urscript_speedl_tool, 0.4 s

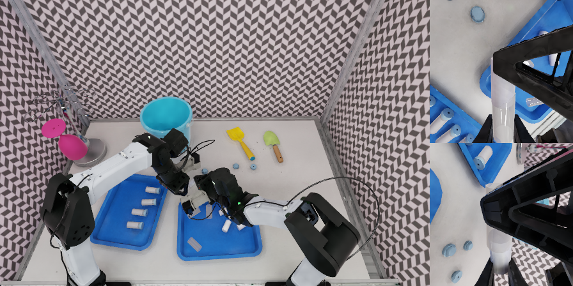R -70 752 456, -63 42 66, -33 -90 27, 15. L -120 752 412, 28 96 -6, 71 -24 -66, 22. Camera 881, -1 77 64, 100 1 0

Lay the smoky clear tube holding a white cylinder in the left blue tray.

speedl(in_tool([0.013, -0.004, -0.004, 0.01, -0.02, 0.13]), a=5) # right
rq_move(218) # right
speedl(in_tool([0.005, 0.000, -0.001, 0.01, 0.02, 0.00]), a=5) # left
rq_move(207) # left
